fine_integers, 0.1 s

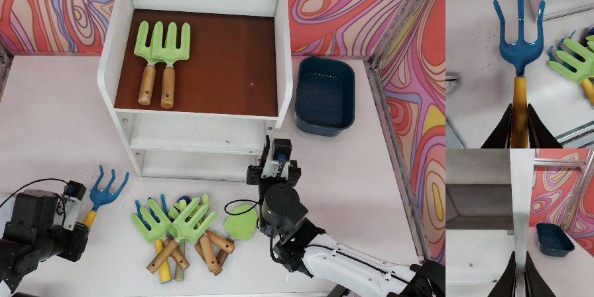R 336 -170 212, 100 -6 -5, -6 -100 -1, 12. L 185 245 72, 40 -18 -90, -35 -94 3, 24. Camera -18 -29 867, 46 -5 -89, -2 -100 5
33608,-16981,21192,22447,-718,21441,1209,18523,24524,7186,29090,-5189,6667,2366

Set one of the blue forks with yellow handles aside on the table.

33608,-16982,21195,22447,-718,21441,770,19684,25504,4470,29570,-4286,6983,1968
